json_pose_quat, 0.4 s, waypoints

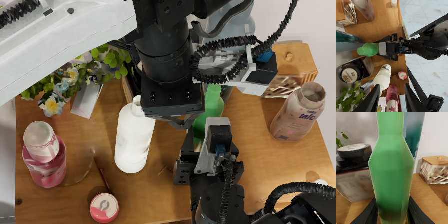R 398 17 65, 95 31 -3, 31 -95 -2, 43. L 316 50 239, 8 -24 -97, -96 -28 0, 41. Camera -9 13 759, 51 9 -85, 29 -95 8
{"right": {"position": [0.398, 0.017, 0.065], "rotation": [0.117, -0.709, -0.107, -0.687], "gripper": 0.043}, "left": {"position": [0.316, 0.050, 0.239], "rotation": [0.075, 0.793, -0.596, 0.105], "gripper": 0.041}}

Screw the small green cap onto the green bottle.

{"right": {"position": [0.402, 0.010, 0.063], "rotation": [0.104, -0.711, -0.102, -0.688], "gripper": 0.027}, "left": {"position": [0.316, 0.049, 0.235], "rotation": [0.074, 0.792, -0.597, 0.099]}}
